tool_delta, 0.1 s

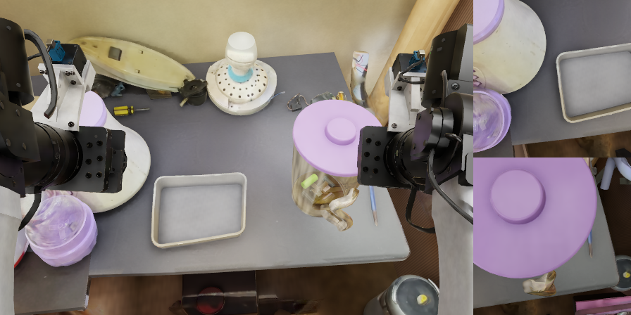R 192 430 275, 4 87 49, 100 0 -8, 42. L -172 405 259, 5 86 51, 100 -2 -7, 70. Camera 701, 1 84 55, 100 -1 0

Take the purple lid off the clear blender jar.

R510523507494514514499 L512531507489505515499
